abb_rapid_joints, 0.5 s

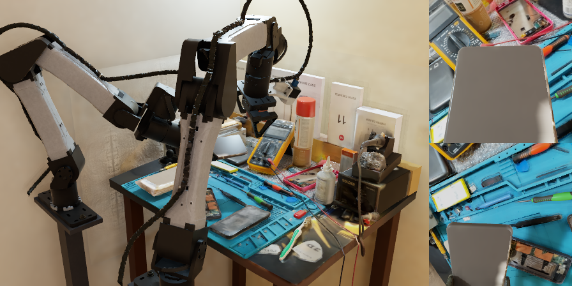R joints 22 112 117 -79 -12 45, 378 -36 214, 17 29 -94, -33 -88 -34, 93. L joints -39 72 31 10 -22 11, 318 50 134, 85 -22 -48, -41 -84 -35, 73. Camera -397 -781 592, 61 70 -38, 75 -66 0
T_ROB_R: MoveAbsJ [22.5,112.0,117.1,-79.2,-11.9,45.2], vmax, fine, tool0;
T_ROB_R: g_MoveTo 92.7;
T_ROB_L: MoveAbsJ [-39.3,72.2,30.8,10.5,-21.6,10.7], vmax, fine, tool0;
T_ROB_L: g_MoveTo 73.3;

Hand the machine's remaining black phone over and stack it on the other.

T_ROB_R: MoveAbsJ [24.3,115.6,121.5,-80.3,-12.3,48.7], vmax, fine, tool0;
T_ROB_R: g_MoveTo 93.2;
T_ROB_L: MoveAbsJ [-43.7,73.9,32.7,12.7,-27.7,7.7], vmax, fine, tool0;
T_ROB_L: g_MoveTo 57.6;
